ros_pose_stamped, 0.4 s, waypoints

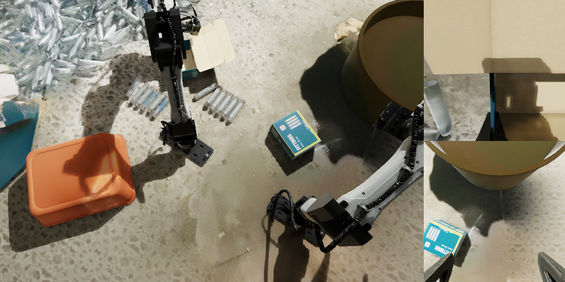R 279 -277 309, 50 -2 -87, 0 -100 2, 94. L 287 503 51, 1 -4 -100, -66 -75 2, 2. Camera -217 -36 983, 27 19 -95, 58 -82 0
right_pose: {position: {x: 0.2786, y: -0.2770, z: 0.3088}, orientation: {x: 0.966, y: 0.005, z: 0.258, w: 0.009}}
right_gripper: {position: 0.0940}
left_pose: {position: {x: 0.2874, y: 0.5026, z: 0.0506}, orientation: {x: 0.936, y: -0.351, z: 0.014, w: 0.016}}
left_gripper: {position: 0.0025}

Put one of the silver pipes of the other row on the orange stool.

left_pose: {position: {x: 0.2690, y: 0.5043, z: 0.0486}, orientation: {x: 0.978, y: -0.207, z: 0.016, w: 0.022}}
left_gripper: {position: 0.0000}
